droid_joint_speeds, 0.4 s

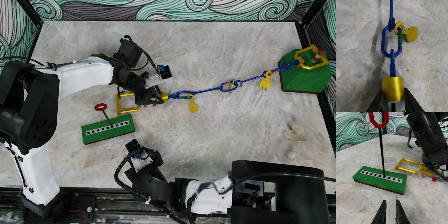R joints 83 110 39 50 45 16, 172 99 88, 79 56 -26, 58 -81 -1, 12. L joints -25 120 78 -29 36 45, 360 30 38, -1 -65 -76, -97 -18 17, 28. Camera -2 -18 698, 42 3 -91, 2 -100 -2

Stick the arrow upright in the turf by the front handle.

[0.00, 0.00, 0.00, 0.00, 0.00, 0.00, 0.88, -0.02, -0.04, -0.02, 0.08, -0.02, 0.00, 1.00]
